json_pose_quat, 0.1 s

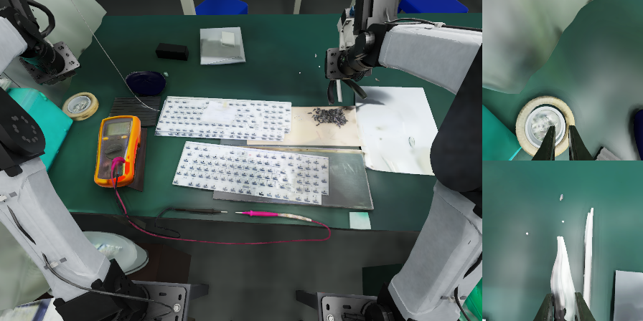R 565 -203 95, 64 3 -77, 7 -100 3, 21. L 522 523 110, 46 39 -80, 64 -77 -1, 14. Camera 56 3 530, 46 6 -89, 6 -100 -4
{"right": {"position": [0.565, -0.203, 0.095], "rotation": [0.000, 0.939, 0.038, 0.342], "gripper": 0.021}, "left": {"position": [0.522, 0.523, 0.110], "rotation": [0.110, -0.893, -0.321, -0.294], "gripper": 0.014}}

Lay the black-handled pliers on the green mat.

{"right": {"position": [0.603, -0.186, 0.101], "rotation": [0.009, 0.937, -0.005, 0.350], "gripper": 0.000}, "left": {"gripper": 0.013}}
